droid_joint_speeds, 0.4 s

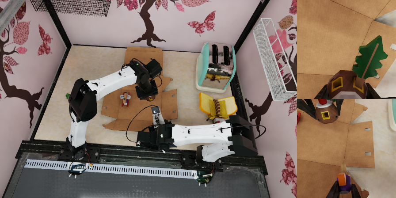R joints 86 79 52 -60 51 65, 143 -90 138, 78 -1 -63, 21 -94 27, 17. L joints -46 116 103 -64 7 -64, 287 -32 123, 7 -25 -97, 28 -93 26, 48. Camera -184 -35 915, 50 1 -87, 6 -100 2

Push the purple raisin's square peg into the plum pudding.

[0.11, -0.02, -0.15, -0.01, 0.03, 0.72, 0.84, -0.23, 0.25, 0.11, 0.04, -0.42, 0.20, 0.55]
